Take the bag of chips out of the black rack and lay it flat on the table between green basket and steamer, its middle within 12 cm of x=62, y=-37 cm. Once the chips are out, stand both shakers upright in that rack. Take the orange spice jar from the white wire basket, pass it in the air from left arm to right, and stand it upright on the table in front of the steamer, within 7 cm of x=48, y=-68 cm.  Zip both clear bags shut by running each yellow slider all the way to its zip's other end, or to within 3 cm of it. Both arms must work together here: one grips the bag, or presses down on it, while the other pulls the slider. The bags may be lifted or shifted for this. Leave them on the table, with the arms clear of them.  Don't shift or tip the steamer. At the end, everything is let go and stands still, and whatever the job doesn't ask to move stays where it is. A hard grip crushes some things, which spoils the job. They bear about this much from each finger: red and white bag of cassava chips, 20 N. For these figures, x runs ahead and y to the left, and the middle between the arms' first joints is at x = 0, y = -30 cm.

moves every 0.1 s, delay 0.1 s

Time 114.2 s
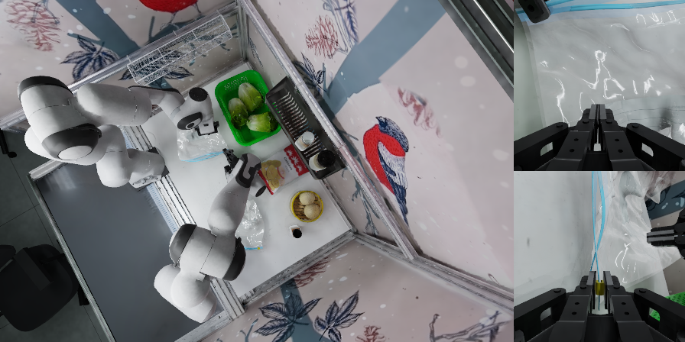C585 R459785304442550564497420559008e469655207 L437778327490598482404486476001e377629295

L505523503
L505522503
L505521504
L505522504
R490497499503502502492 L505522504
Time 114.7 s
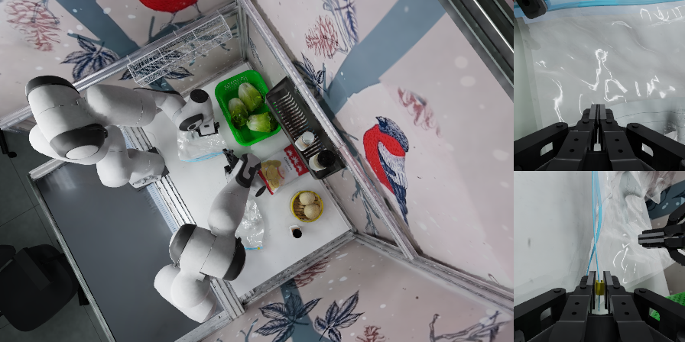C585 R459785304442550564497420560008e469655207 L437780327490598482404486476001e380630296

R480494497506503504492 L504522504
R469491494510503505492 L503522504
R461487493512503506492 L503521504
R459484493513503506492 L504520504
R459480493513502506492 L503518503
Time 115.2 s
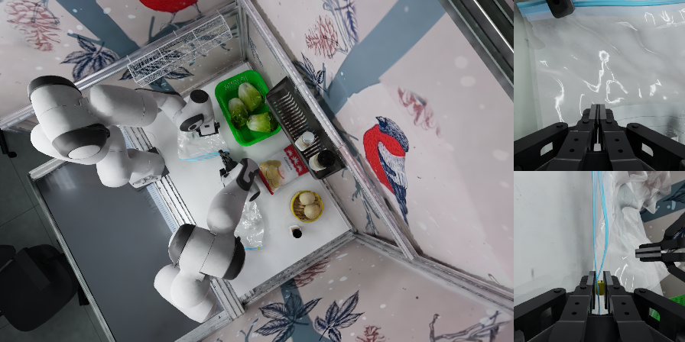C585 R450786302444542571505416554008e468655208 L438782327491598482404487476001e381631296

R459477493512502505492 L500517503499500503499
R461475494512501505492 L496515503499500503499
R458474493510501504492 L492514502499500503499
R459474492509500503492 L490513502499500503499
R460473492508499501492 L490512502500500503499
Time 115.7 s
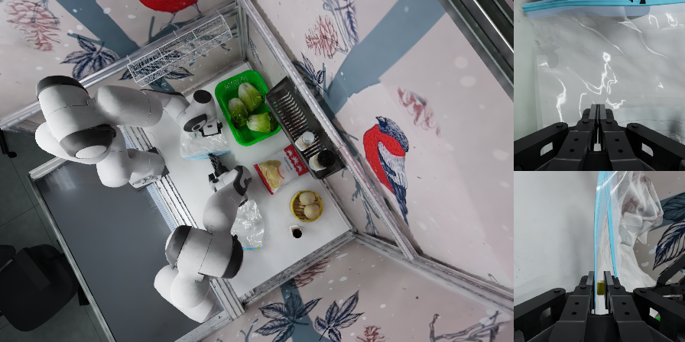C585 R436783299444533576512412546008e466653207 L441783328491598482404487477001e384632297

R460474491506499500491 L490512502500500503499
R460474491505499500491 L490512502500500503499
R459475490505498499491 L489512502500500503499
R457476489505497499491 L490512503500500503499
R452477487504495499491 L490512504500500503499
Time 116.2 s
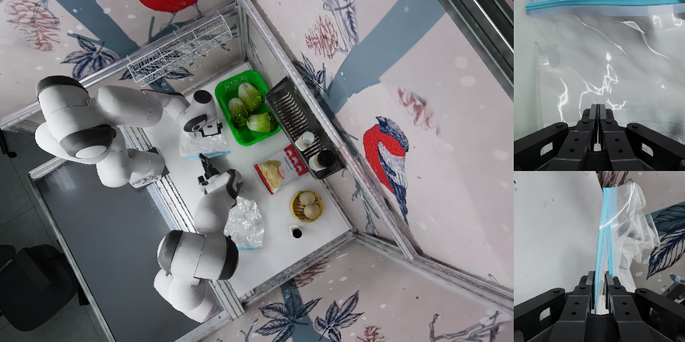C585 R426779297447530579515411544009e463651206 L441783327491598481404486477001e384632297

R449478485504494499491 L491512505
R448478484504493498491 L492512506
R451480484504492498491 L493511507
R452481483504491498490 L494511508
R452482482504491498490 L495511509
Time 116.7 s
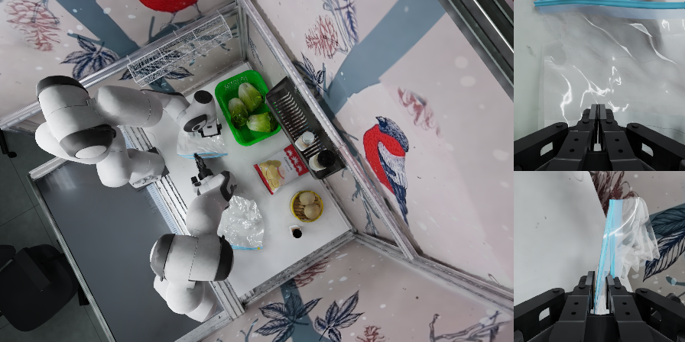C585 R420777297450530581516411543010e460649205 L439783326489597480404484478001e384632297

R452483482503490499490 L496511510
R453483482503490499490 L496511510
R452484481503489499490 L497511511
R451483481503489498490 L497511511
R449483480503489498490 L497511511503499500499
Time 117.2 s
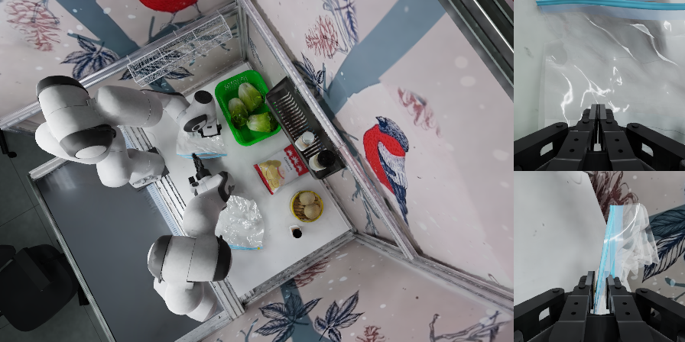C585 R418776297451530582517411543010e459648205 L439783325488597479404484478001e384632297

R447483479503489498490 L497511511503499500499
R449483479503489498490 L497511511503499500499
R451484479503488499490 L498511512503499500499
R453485479503488499490 L498511512503499500499
R454485479503488499490 L498511512503499500499
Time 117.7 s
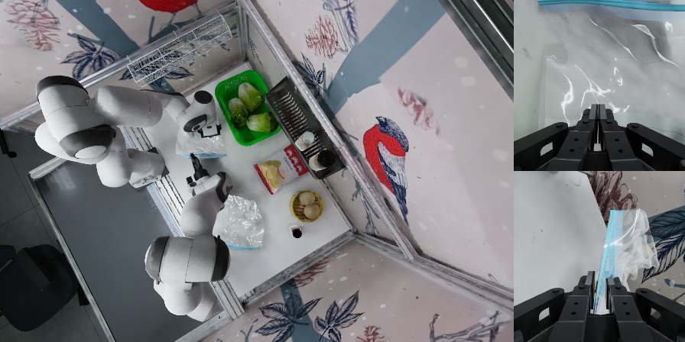C585 R416776297452530582517411543010e458647205 L439783325488597479404483478001e384632297

R455486479503488499490 L498511512503499500499
R456486480503488499490 L498511512503499500499
R456486480503488499490 L498511512503499500499
R457486480503488499490 L498511512503499500499
R458487480503489499490 L498511512503499500499
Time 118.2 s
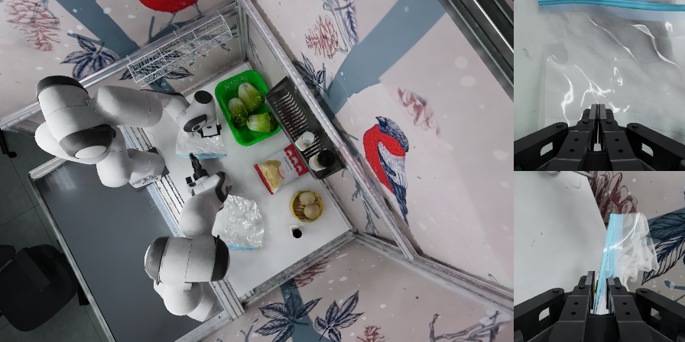C585 R416775297451530582517411542010e457647205 L439783325488597479404483478001e384632297

R458487480503489499490 L498511512503499500499
R459487480503489499490 L498511512503499500499
R459487480503489499490 L498511512503499500499
R460487480503489499490 L498511512503499500499
R460488480503489499490 L498511512503499500499
R461488480503489499490 L498511512503499500499
R461488480503489499490 L498511512503499500499
R462488480503489499490 L498511512503499500499
R462488480503489499490 L498511512503499500499
R462488480503489499490 L498511512503499500499
R463488480503490499490 L498511512503499500499
R463489480503490499490 L498511512503499500499
R463489480503490499490 L498511512503499500499
R464489480503490499490 L498511512503499500499
R464489480503490499490 L498511512503499500499
R464489480503490499490 L498511512503499500499
R464489480503490499490 L498511512503499500499
R465489480503490499490 L498511512503499500499
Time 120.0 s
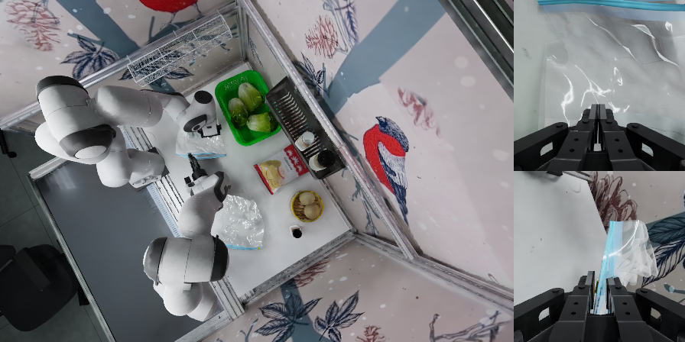C585 R414774297450529581516411542010e457647205 L439783325488597479404483478001e384632297

R465489480503490499490 L498511512503499500499
R465489480503490499490 L498511512503499500499
R465489480503490499490 L498511512503499500499
R465489480503490499490 L498511512503499500499
R466490480503490499490 L498511512503499500499
R466490480503490499490 L498511512503499500499
R466490480503490499490 L498511512503499500499
R466490480503490499490 L498511512503499500499
R466490480503490499490 L498511512503499500499
R466490480503490499490 L498511512503499500499
R467490480503490499490 L498511512503499500499
R467490480503490499490 L498511512503499500499
R467490480503490499490 L498511512503499500499
R500500500500500500490 L500500500500500500499
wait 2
R498500500 L498501500
R497499500 L496501500
R496499500 L496501500
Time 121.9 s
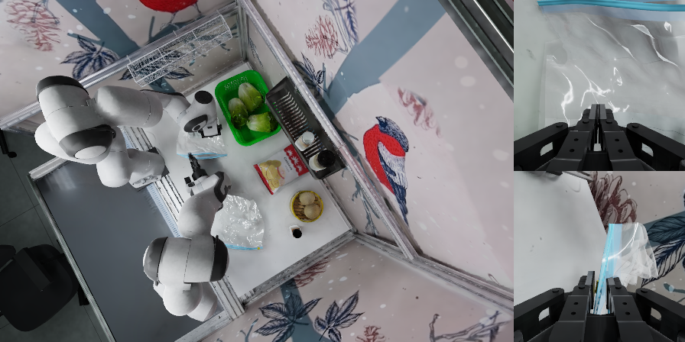C585 R414775297451529582517411542010e457647205 L440783325489597479404484478001e384632297

R499498500504502503490 L496501500
R502497500508504506490 L496501500
R503497500508504506490 L496501500
R506498501511505507490 L496501499
R509499503513507507490 L497501499
R510499504512507506490 L497501499
R510501504509506504490 L497501499
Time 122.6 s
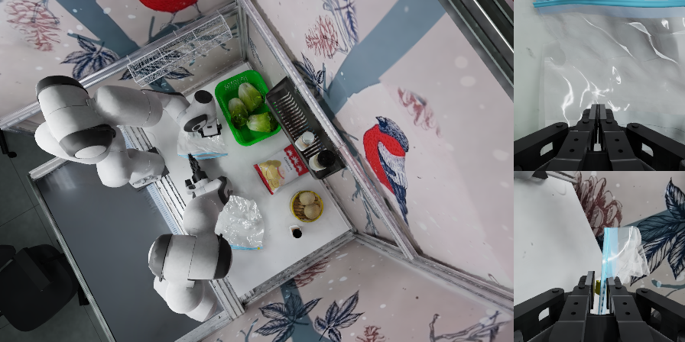C585 R415773296453517587527409533010e459649206 L440783325489597479404484478001e384632297

R509501505506504502490 L497501498
R508500506504503501490 L497501498
R508499506503503500490 L497501498
R508499506503503500490 L497501498
R508499506503502500490 L497501498
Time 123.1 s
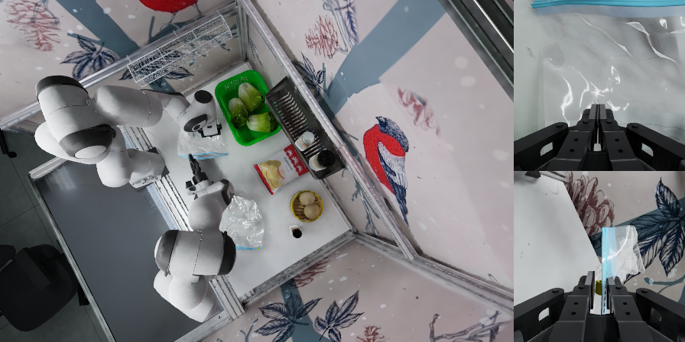C585 R415774296454514588529409529010e462652208 L440783325489597479404484478001e384632297

R508499505503502500490 L497501498
R506499505 L497501498
R503499504 L497501498
R499501503
R495501501
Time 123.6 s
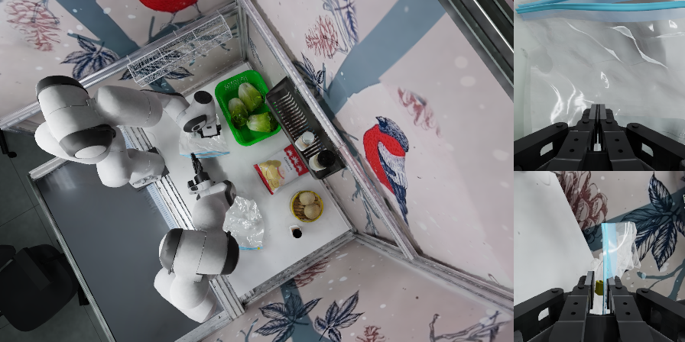C585 R418773297457511590530408526011e464653208 L438783325488597479404483478001e384632297

R495501500
R495501500
R495501500
R495501500
R495501500
R496501500
R496501499
